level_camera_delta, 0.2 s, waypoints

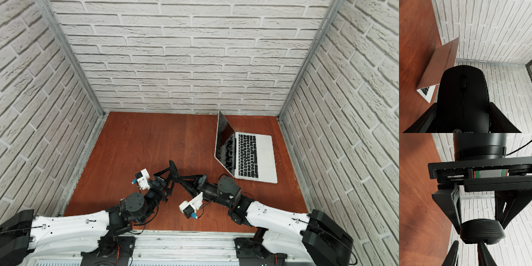R -52 671 310, -91 8 40, -4 -99 11, 21. L -95 658 331, 53 3 85, -6 -100 7, 58. Camera 882, 1 78 63, 100 -2 0

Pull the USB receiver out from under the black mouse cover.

R497495500502497498501 L506508494499505503493
